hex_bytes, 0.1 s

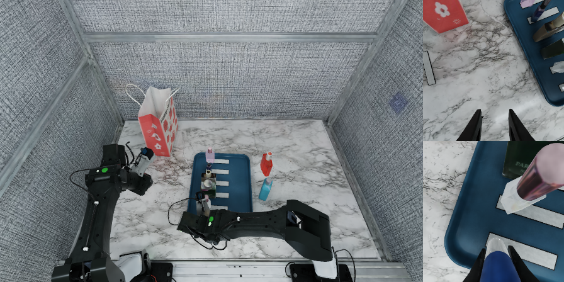R -36 846 296, -14 85 50, 97 1 26, 25. L -242 713 390, 23 87 44, 90 -1 -44, 32. Camera 896, -1 78 63, 100 1 0

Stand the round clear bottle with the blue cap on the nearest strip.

8008008008027F9801FFF800800800800800800AC4
